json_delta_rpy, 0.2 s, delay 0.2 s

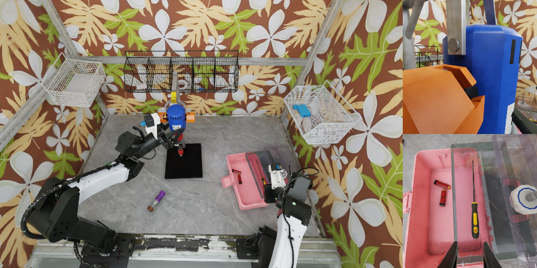R 202 -339 140, 66 7 -75, 9 -100 -1, 28. L 350 30 352, 50 -82 29, -85 -52 -1, 62. Camera -127 -66 871, 64 1 -77, 2 -100 0

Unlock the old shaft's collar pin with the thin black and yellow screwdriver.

{"right": {"position": {"x": 20.7, "y": -7.0, "z": -5.9}, "rotation": {"roll": -1.4, "pitch": -2.8, "yaw": 0.3}, "grip": 0.31}, "left": {"grip": 0.53}}
